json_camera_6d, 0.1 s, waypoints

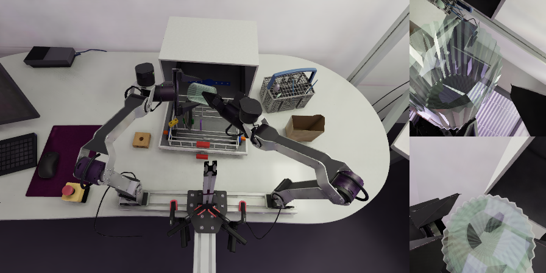R 12 -140 761, -70 -58 41, 40 15 90, 63. L -21 -160 761, 98 -6 17, 4 -86 -52, 87. Camera 920, 1 -48 -88
{"right": {"position": [0.012, -0.140, 0.761], "rotation": [0.585, -0.801, -0.126, 0.402, 0.152, 0.903], "gripper": 0.063}, "left": {"position": [-0.021, -0.160, 0.761], "rotation": [-0.178, -0.514, 0.839, 0.038, -0.856, -0.516], "gripper": 0.087}}

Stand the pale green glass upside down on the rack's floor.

{"right": {"position": [0.013, -0.143, 0.757], "rotation": [0.599, -0.789, -0.138, 0.392, 0.139, 0.909], "gripper": 0.023}, "left": {"position": [-0.048, -0.156, 0.758], "rotation": [-0.184, -0.507, 0.842, 0.045, -0.860, -0.509], "gripper": 0.088}}
